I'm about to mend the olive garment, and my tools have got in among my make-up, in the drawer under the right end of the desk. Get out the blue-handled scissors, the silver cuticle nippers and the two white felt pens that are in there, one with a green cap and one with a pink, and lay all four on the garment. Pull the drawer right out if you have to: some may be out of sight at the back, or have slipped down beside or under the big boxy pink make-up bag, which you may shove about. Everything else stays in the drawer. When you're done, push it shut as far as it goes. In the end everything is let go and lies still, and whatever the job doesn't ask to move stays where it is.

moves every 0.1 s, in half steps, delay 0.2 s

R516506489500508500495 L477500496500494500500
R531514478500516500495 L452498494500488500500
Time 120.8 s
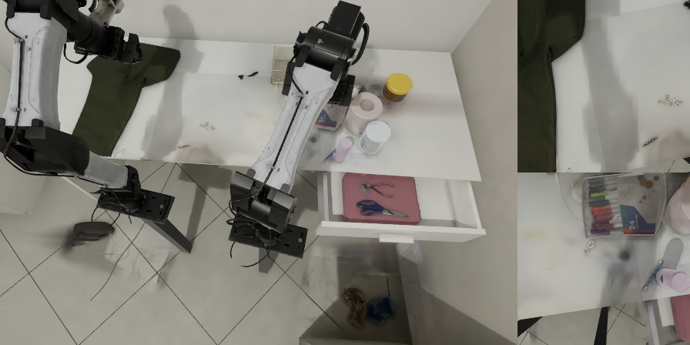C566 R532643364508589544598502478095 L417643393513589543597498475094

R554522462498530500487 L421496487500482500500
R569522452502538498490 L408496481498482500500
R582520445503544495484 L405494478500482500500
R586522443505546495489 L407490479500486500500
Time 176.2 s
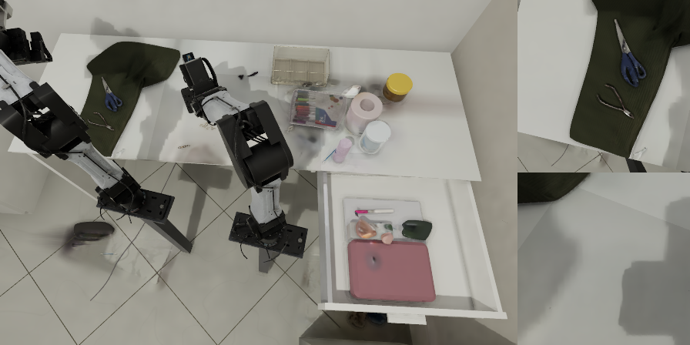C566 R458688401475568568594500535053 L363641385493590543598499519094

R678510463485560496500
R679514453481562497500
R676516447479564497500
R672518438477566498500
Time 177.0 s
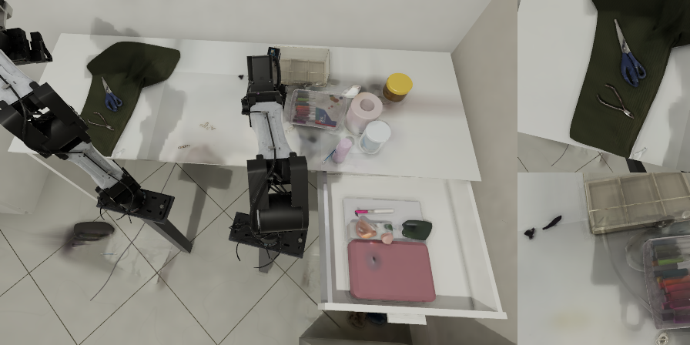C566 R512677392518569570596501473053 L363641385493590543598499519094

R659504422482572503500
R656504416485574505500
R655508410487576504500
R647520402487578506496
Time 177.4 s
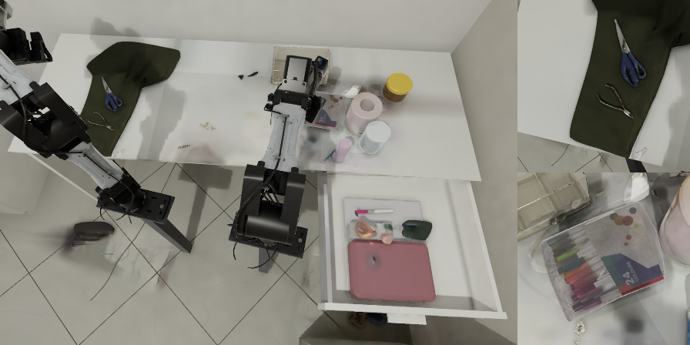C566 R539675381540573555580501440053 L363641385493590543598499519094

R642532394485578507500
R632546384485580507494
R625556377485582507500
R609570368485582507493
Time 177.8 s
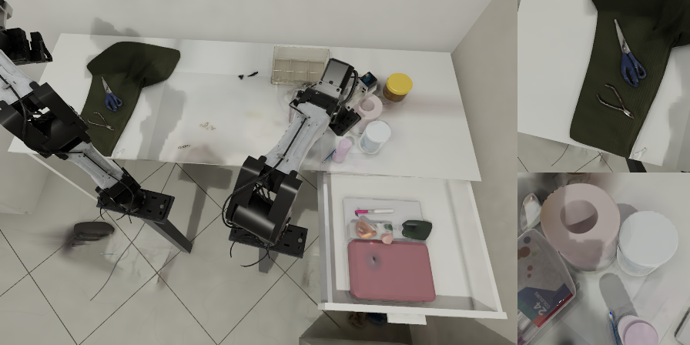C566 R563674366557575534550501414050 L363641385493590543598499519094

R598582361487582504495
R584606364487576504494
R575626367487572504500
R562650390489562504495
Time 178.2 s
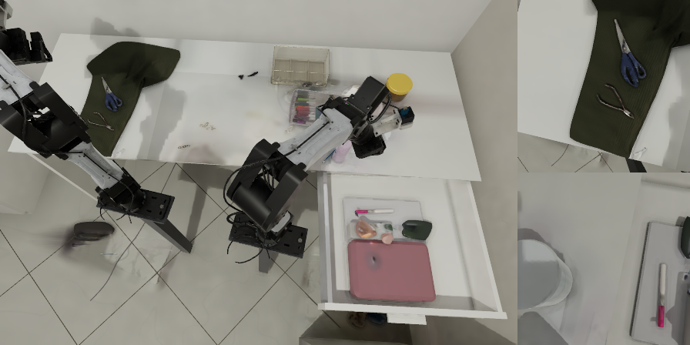C566 R581680347564577506511498401042 L363641385493590543598499519094

R555660409492554501500
R542664436493540497500
R533660456497528494500
R524628474499518492500
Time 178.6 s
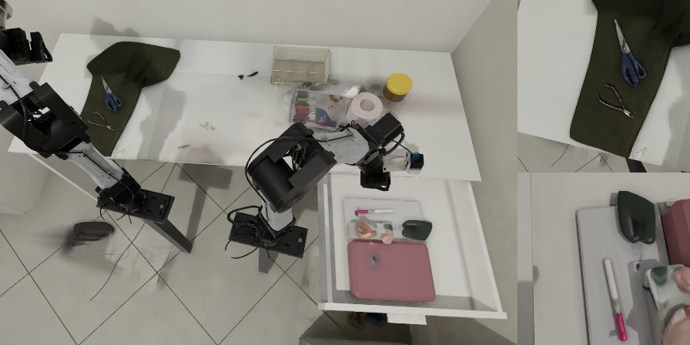C566 R589701329558579483481492402037 L363641385493590543598499519094

R517600483500512490500
R516558489500510490500
R510536486499508492500
R503526481495508497500
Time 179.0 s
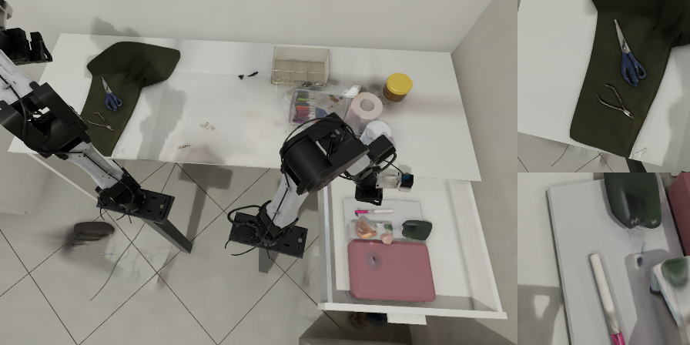C566 R592720327558579479476493403037 L363641385493590543598499519094

R494526477492508501500
R487532472490508504500
R485532470491508506500
R485530474491508506500
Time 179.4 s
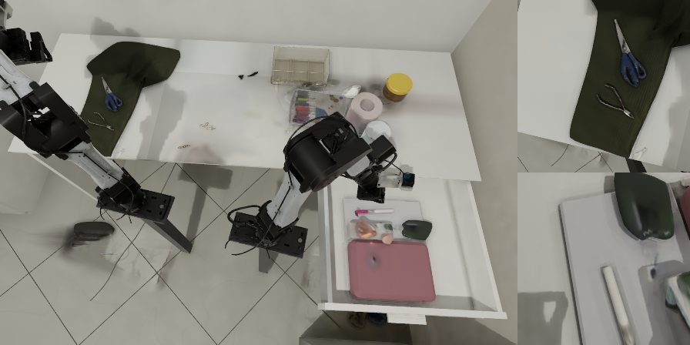C566 R594720328561577481475497403037 L363641385493590543598499519094

R491520481493506505500
R497508492
hold
hold
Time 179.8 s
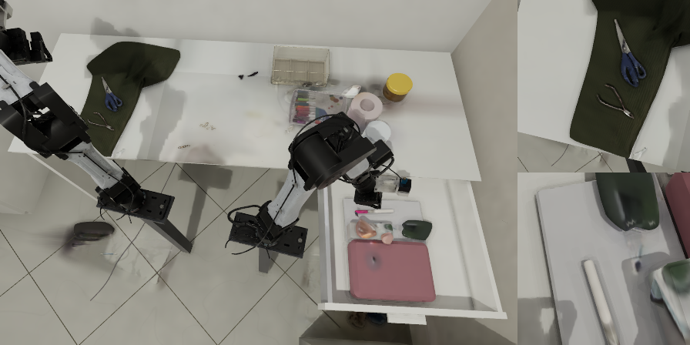C566 R593723325559577476472492404037 L363641385493590543598499519094

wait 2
R504510499502498502500
R508520499
R520540499506496499500
R529554503510494496500
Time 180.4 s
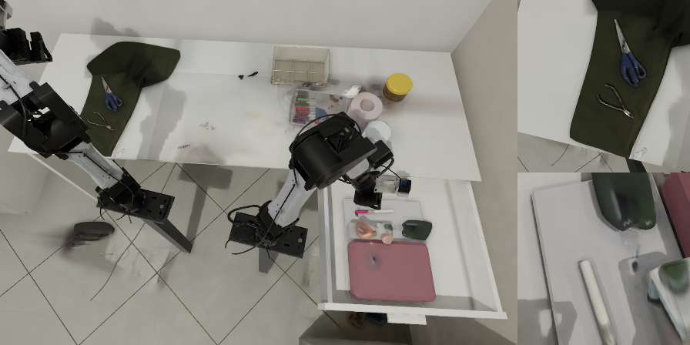C566 R593724324559577475471492405037 L363641385493590543598499519094

R532554507511492496500
R531544513513490496500
R529528517513488494500
R526520520513488494500
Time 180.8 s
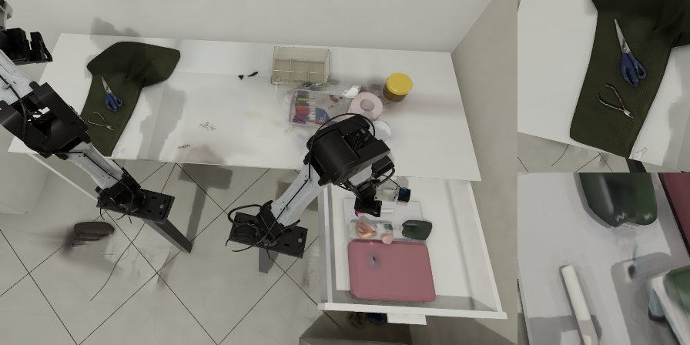C566 R595733321557578474469492405037 L363641385493590543598499519094

R519516519511490494500
R514514520510490496500
R509512519508492497500
R507512517506492499500
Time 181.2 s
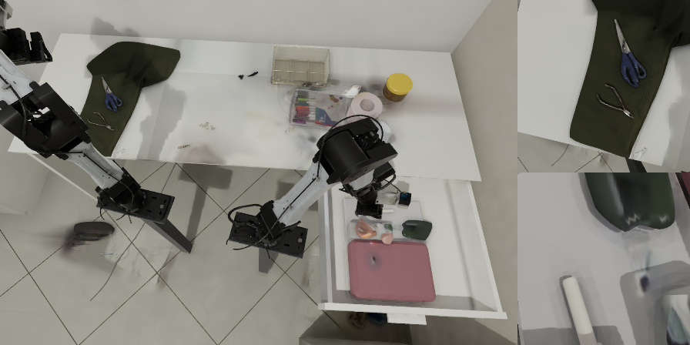C566 R598737322559578478470495405037 L363641385493590543598499519094

R505514515506494499500
R504514513506494499500
R507512515506494499500
R507512515506494497500
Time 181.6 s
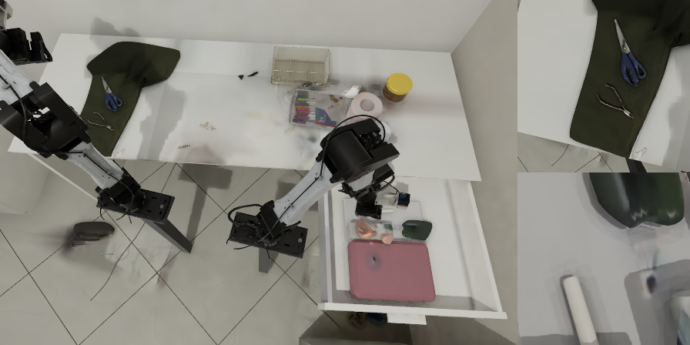C566 R598739322559578478471495404037 L363641385493590543598499519094

R505510515506494499500
R504510511506494499500
R500508510504494501500
R500508510505494503500
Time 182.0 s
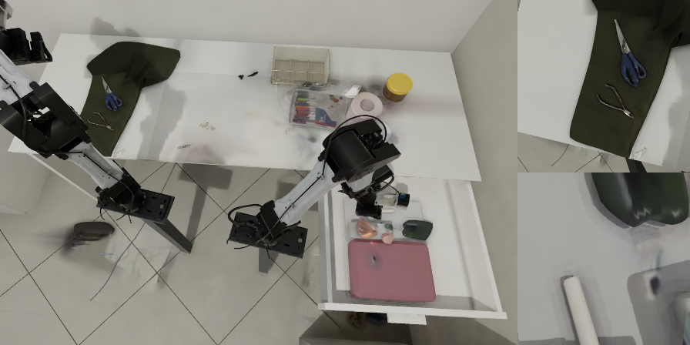C566 R599740322560577479471497404037 L363641385493590543598499519094

R498508513505492503500
R498508513505492503500
R498508511505494503500
R498508511503494504500
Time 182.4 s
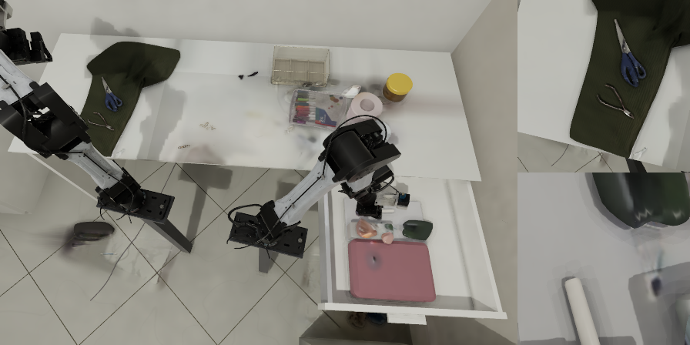C566 R599740322561577479471497404037 L363641385493590543598499519094

R495508509503496504500
R495508505
R494506503
R494506503
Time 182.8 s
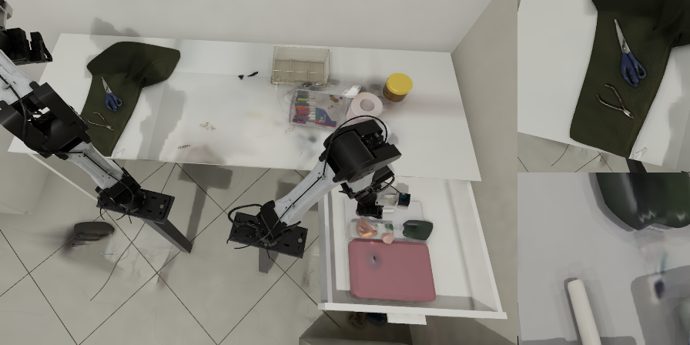C566 R599740323561576480472498404037 L363641385493590543598499519094

R494506503501498504463
R494506503501498504463
R488508492495500505484
R488508488495502505493
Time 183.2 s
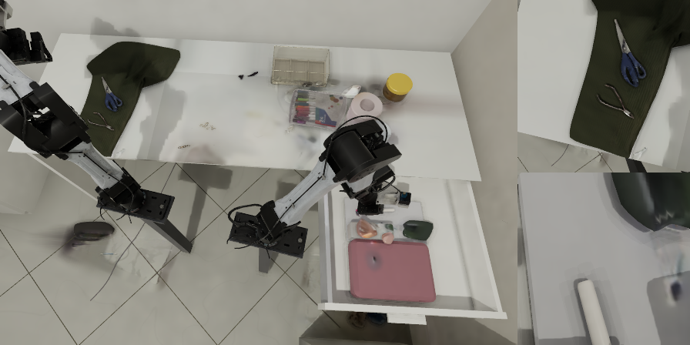C566 R600740325562577484474501404012 L363641385493590543598499519094

R488506488495502505493
R488506488494502503493
R486482490494502503493
R482456491494502503493
R479416494
R481380497
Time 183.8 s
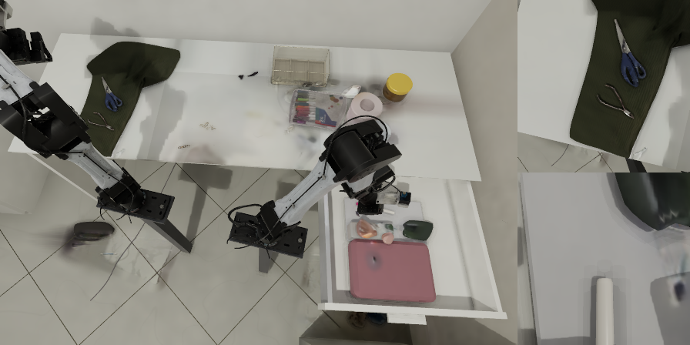C566 R599740324561578484474500403008 L363641385493590543598499519094

R502352510502502489493
R508344513504504485493
R508372509504506487493
R509392507502506487493
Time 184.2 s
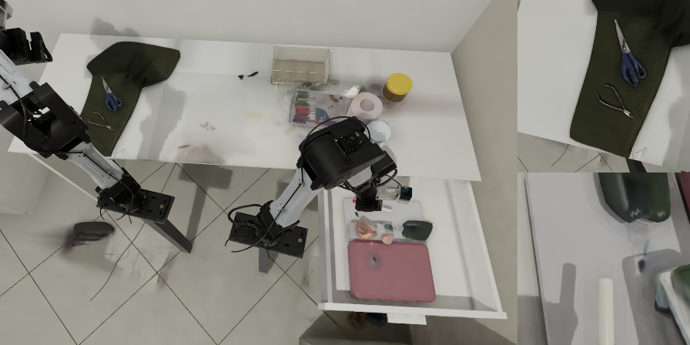C566 R593727323556581482476495403008 L363641385493590543598499519094

R513424504502506487493
R519442505504506485493
R528448509505506481493
R537446512506506477493
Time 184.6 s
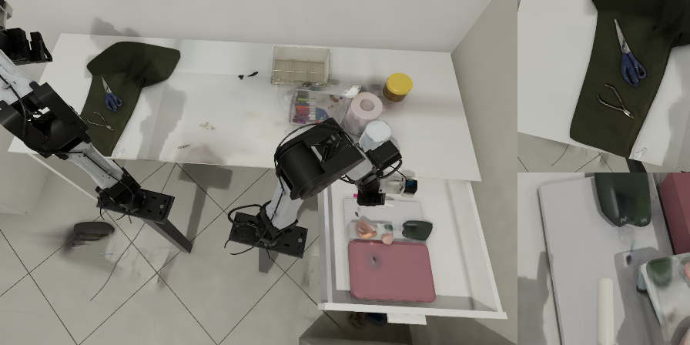C566 R590718323553583481476493403008 L363641385493590543598499519094

R541444515508506474493
R543442517510506474493
R539446516508504476493
R533460513507504481493
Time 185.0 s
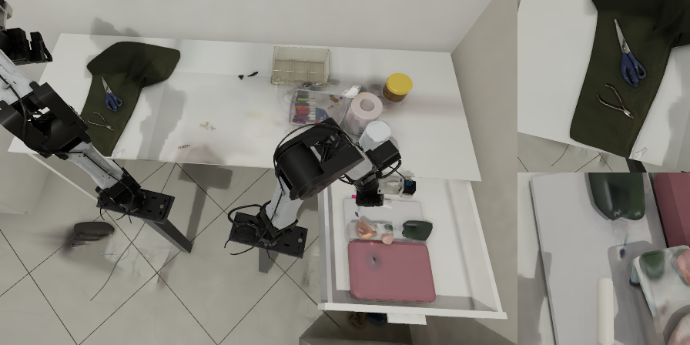C566 R590717323553583480475492403008 L363641385493590543598499519094

R519480507504502487493
R507496503
hold
R498504500
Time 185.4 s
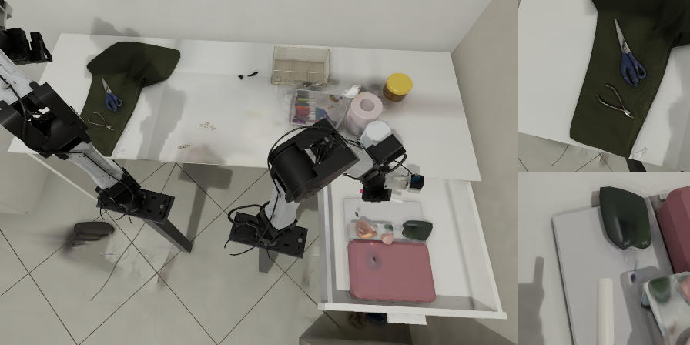C566 R595711324560578481473498404008 L363641385493590543598499519094

R496506499
R496506499
R496506499
R496506499
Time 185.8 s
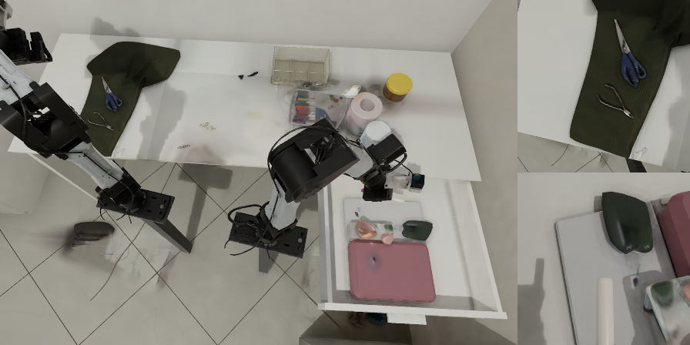C566 R595711324561577482473498404008 L363641385493590543598499519094

R496506499
R496506499
R496506499
R496506499
R496506499
R496504499
R498504498
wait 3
R498472498
R495444495500498502493
R483396507500488502493
R478356526502478498493
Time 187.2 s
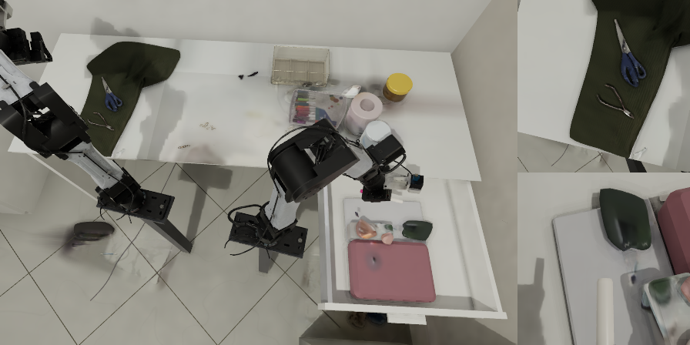C566 R594711324560578481473497404008 L363641385493590543598499519094

R456354560502462500493
R432376587499450504493
R411418609494440511493
R405442618492436514493
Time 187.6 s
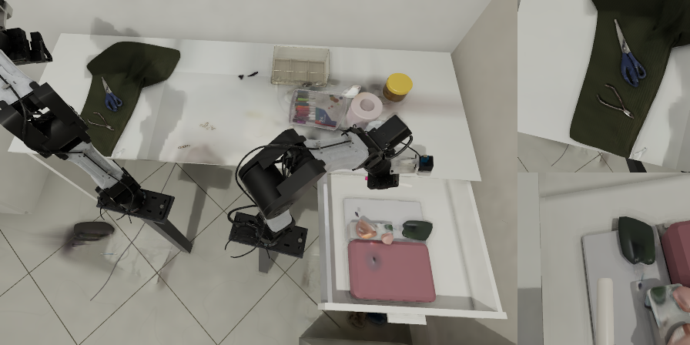C566 R592689330566574490484501401008 L363641385493590543598499519094

R399458623492436510493
R397460623495434507493
R388464617498434502493
R381466610502436500493
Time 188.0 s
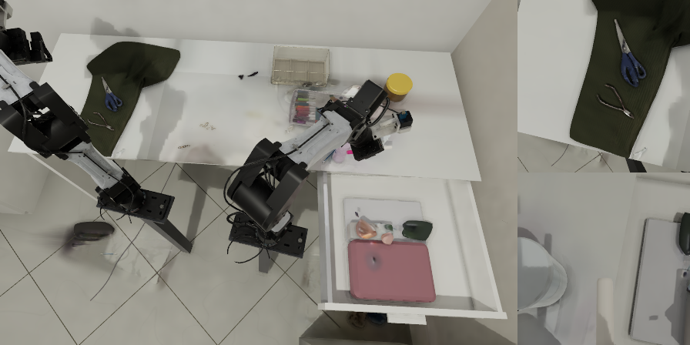C566 R577681351563577511519498402008 L363641385493590543598499519094

R371472601504436497493
R366478596506438497493
R362490585506440497493
R359498579508440499493
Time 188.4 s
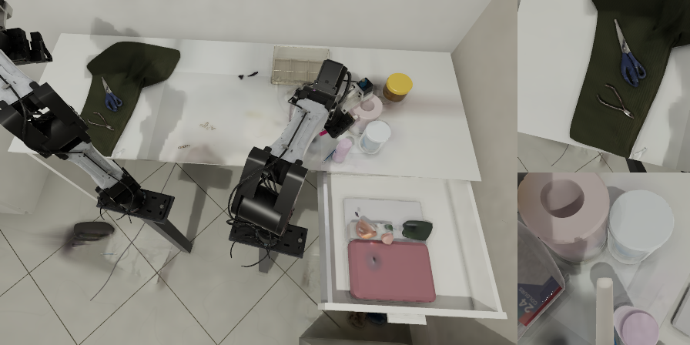C566 R556678370555577531553497415008 L363641385493590543598499519094

R354508574508442499493
R354508572510444498493
R351512568512446498493
R351520566512448498493
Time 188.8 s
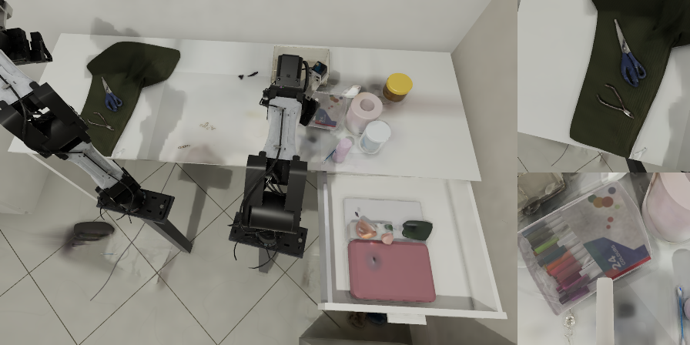C566 R532680382542577548578496437008 L363641385493590543598499519094

R350528562510450498493
R349526565512450500493
R347520565514452500493
R345518565514454502493
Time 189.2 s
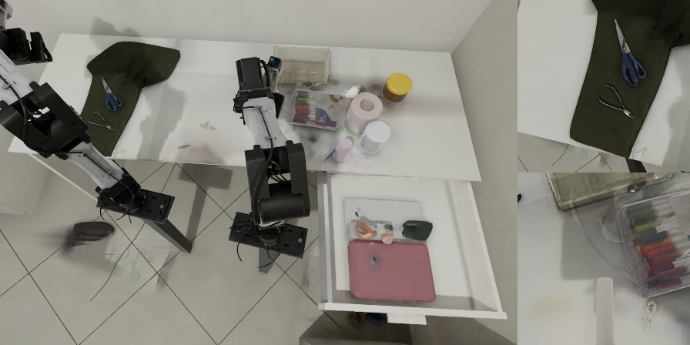C566 R507684390527575561593496464008 L363641385493590543598499519094

R341514566515454504493
R338504571517456505493
R333490577522458508493
R329486578524458510493
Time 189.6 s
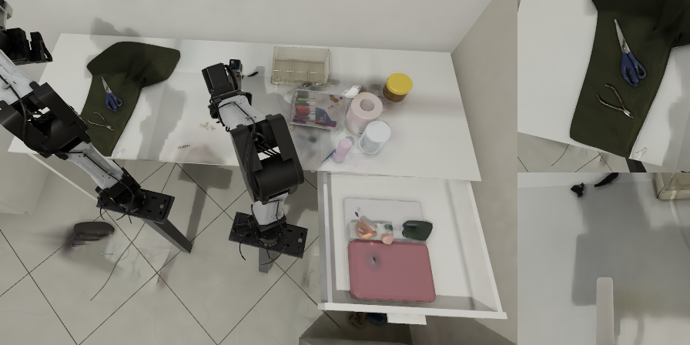C566 R483693397512574566599495488008 L363641385493590543598499519094

R328486574522462510493
R327488570520464509493
R325486569520466509493
R325486567520468511493
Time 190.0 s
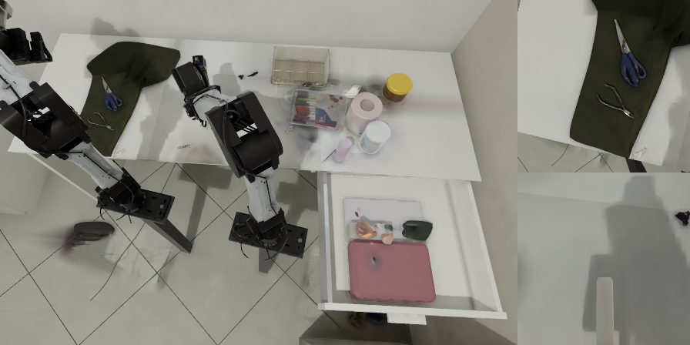C566 R457696406496570571599496509008 L363641385493590543598499519094

R326486564520474511493
R328486562520476509493
R329484558518480509493
R333484557518482509493
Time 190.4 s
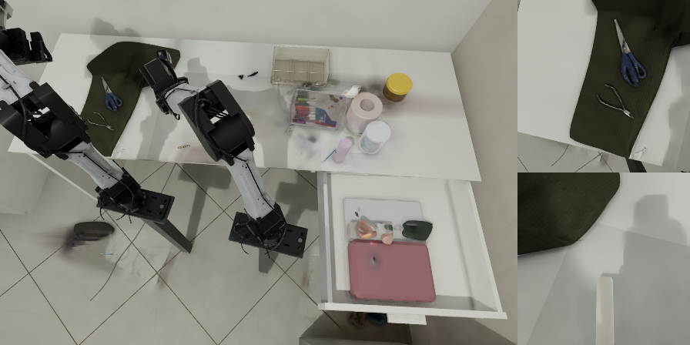C566 R430697415483564575597497525008 L363641385493590543598499519094

R339488554517486507493
R344498551515486504493
R363522544512488500493
R381544537508490499493
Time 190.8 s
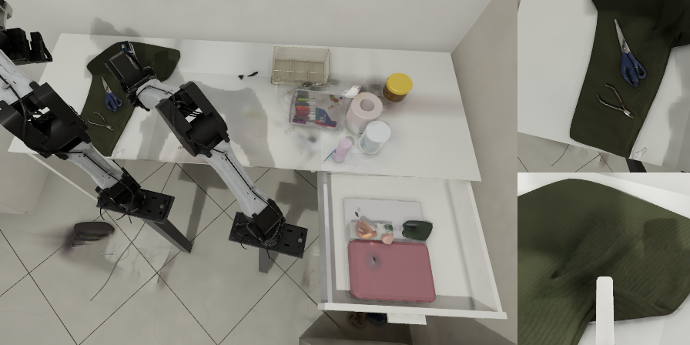C566 R401695424471555578594501535008 L363641385493590543598499519094

R429566522503494493493
R466578512499498492493
R496562503496500490493
R501528506
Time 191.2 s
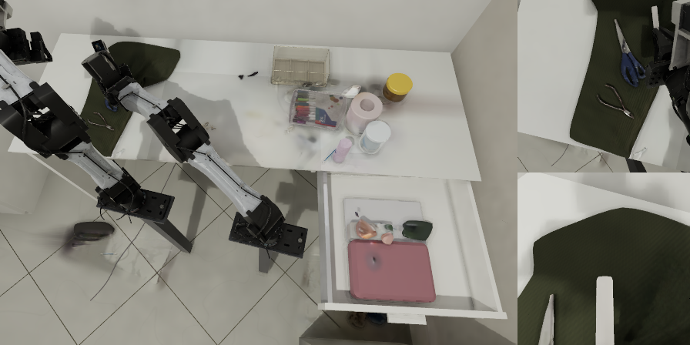C566 R381700430464549579591501540008 L363641385493590543598499519094

R499500506
R497488509
R497490507
R497490507
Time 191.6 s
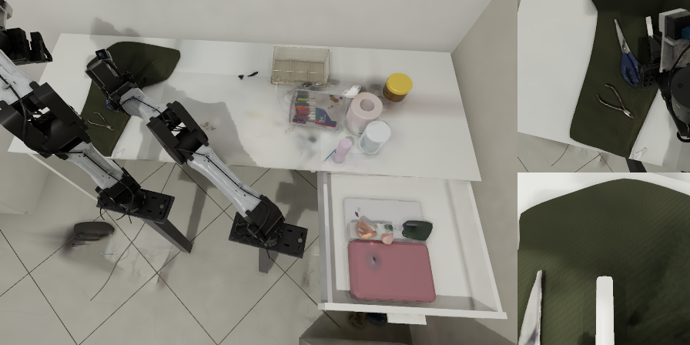C566 R381707429466553578591499541008 L363641385493590543598499519094

R499494506
R499500504
R501504504
R500506502
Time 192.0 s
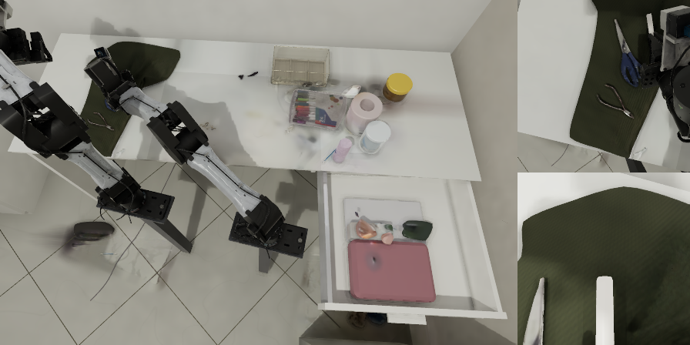C566 R381705430466551579591499540008 L363641385493590543598499519094

R500506502
R500504502
hold
hold
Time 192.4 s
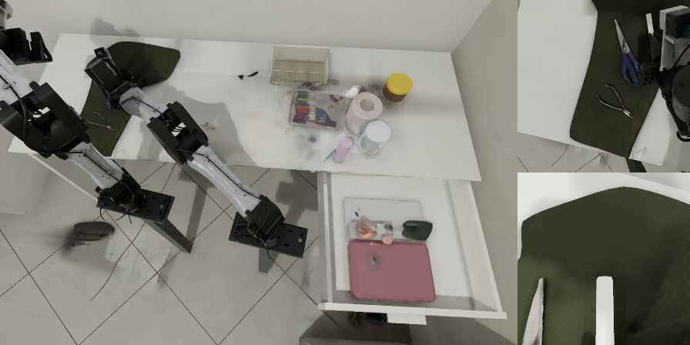C566 R381705430466551579591498540008 L363641385493590543598499519094

R500496502
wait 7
R500498500500500500517
R500498500500500500517
R500498500500500500514
hold
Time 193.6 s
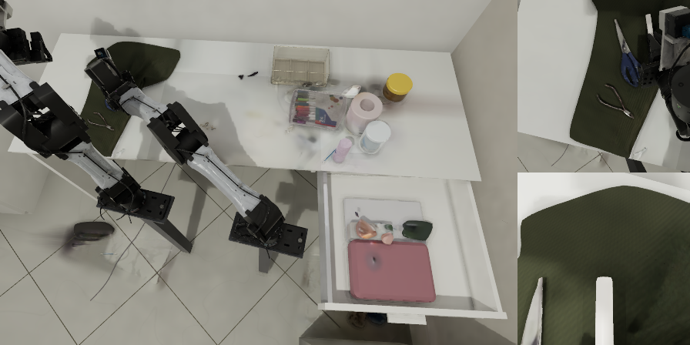C566 R381706430466551579591498540016 L363641385493590543598499519094

hold
hold
R518480487
R536458475
R588444458496506499500
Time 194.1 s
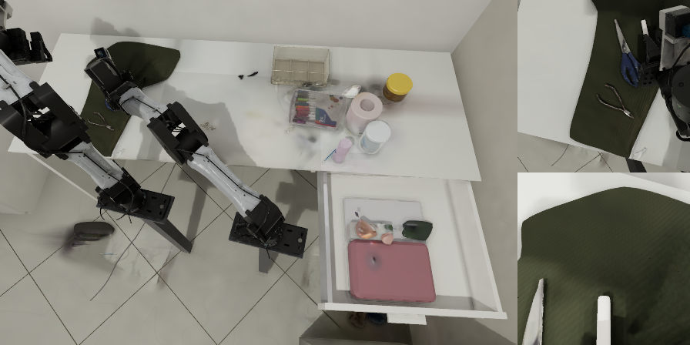C566 R381706430466551579591499540023 L363641385493590543598499519094

R620400457499510504500
R650390462499514508500
R662398472500518512500
R669426469498520511500
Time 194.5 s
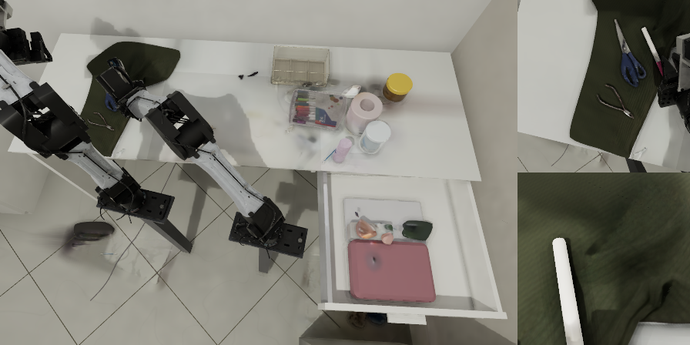C566 R396708421473560575592493539023 L363641385493590543598499519094

R669454459491518508500
R666466449489522506500
R663464446487526508500
R665458443487534508500
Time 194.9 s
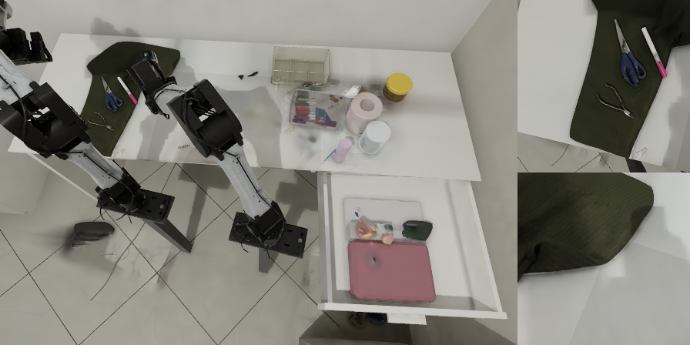C566 R426699417483563576596494527023 L363641385493590543598499519094

R670460440485540507500
R675468433483548505500
R682478428480556501500
R690484423478566502500
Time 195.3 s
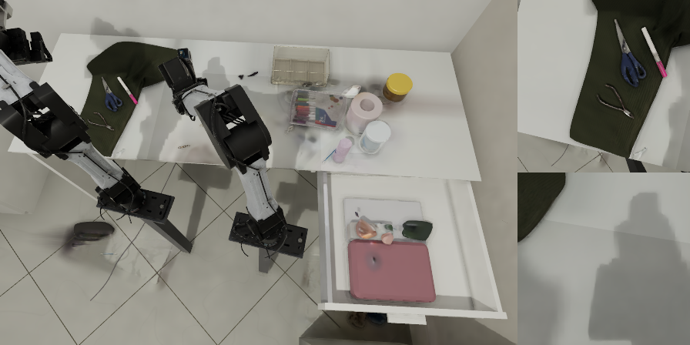C566 R453692411494566575600498509023 L363641385493590543598499519094

R691486418476570502500
R694484412474578502500
R695484406474582504500
R692484402473586507500
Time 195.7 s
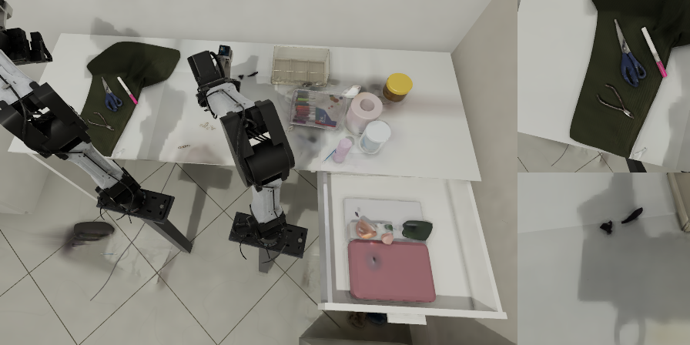C566 R481686404516570569597501477023 L363641385493590543598499519094

R688476403475588508500
R682466400479590510500
R676466393482592511500
R668470382484592513500
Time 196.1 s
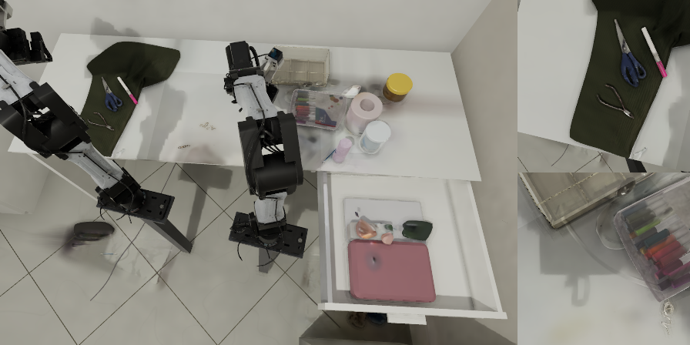C566 R512683395539578549578501437023 L363641385493590543598499519094

R663476375484592513500
R654484366486590515500
R645490361487588517500
R634504357487586518500
